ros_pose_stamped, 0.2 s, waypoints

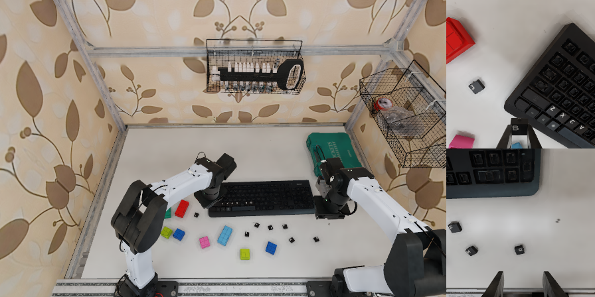R 220 -284 103, -1 1 -100, -1 -100 -1, 36. L 293 110 77, 13 8 -99, 62 -78 2, 14. Camera -123 52 905, 63 1 -78, 0 -100 -1
right_pose: {position: {x: 0.2198, y: -0.2838, z: 0.1032}, orientation: {x: -1.000, y: 0.003, z: 0.005, w: 0.003}}
right_gripper: {position: 0.0359}
left_pose: {position: {x: 0.2926, y: 0.1105, z: 0.0775}, orientation: {x: -0.942, y: -0.328, z: -0.075, w: 0.016}}
left_gripper: {position: 0.0141}

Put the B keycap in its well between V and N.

right_pose: {position: {x: 0.2199, y: -0.2837, z: 0.1032}, orientation: {x: -1.000, y: 0.003, z: 0.005, w: 0.004}}
right_gripper: {position: 0.0364}
left_pose: {position: {x: 0.2952, y: 0.0779, z: 0.0653}, orientation: {x: -0.965, y: -0.243, z: -0.084, w: 0.043}}
left_gripper: {position: 0.0000}
